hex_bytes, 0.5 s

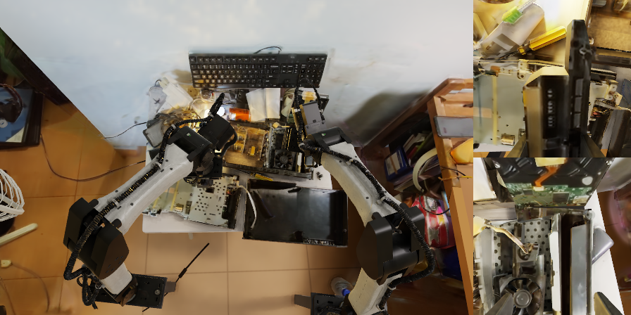R 217 803 395, 11 87 47, 98 -3 -18, 65. L -77 787 291, -1 99 17, 100 1 -2, 40. Camera 926, 2 92 39, 100 -2 0

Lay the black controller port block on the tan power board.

81F8A17987F47E47F44C18F48E783276483DC5EFFF
